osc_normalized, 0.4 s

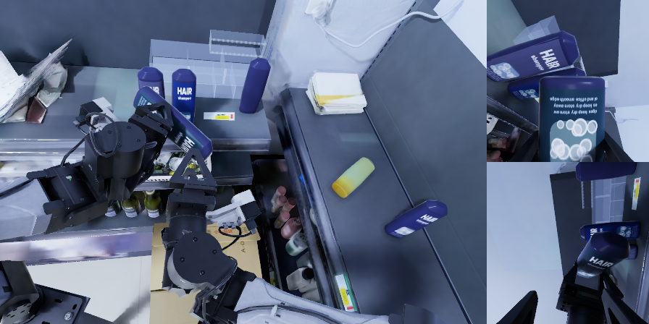R 248 63 292, 97 24 5, 3 9 -100, 66. L 357 166 259, 98 1 -18, 17 -27 95, 57. Camera -1 2 698, 58 -4 -82, 21 -96 20

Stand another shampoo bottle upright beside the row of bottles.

[0.000, 0.000, 0.000, 0.000, 0.000, 0.000, -0.43, -0.041, -0.060, 0.010, -0.081, -0.110, 0.028, 0.65]
